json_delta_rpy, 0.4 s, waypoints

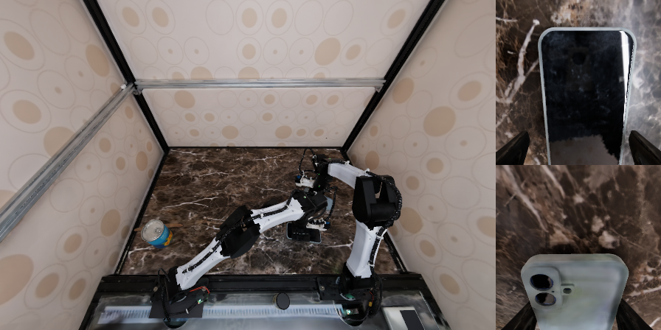R 386 -282 19, -1 0 -100, 85 -53 -1, 74. L 214 -175 25, -3 -20 -98, -99 15 0, 93. Camera -60 61 798, 64 -1 -77, -1 -100 1

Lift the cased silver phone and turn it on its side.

{"right": {"position": {"x": -0.1, "y": 0.0, "z": 0.0}, "grip": 0.34}, "left": {"position": {"x": -4.2, "y": 2.4, "z": -10.2}, "rotation": {"roll": 0.8, "pitch": 0.8, "yaw": 0.0}, "grip": 1.00}}
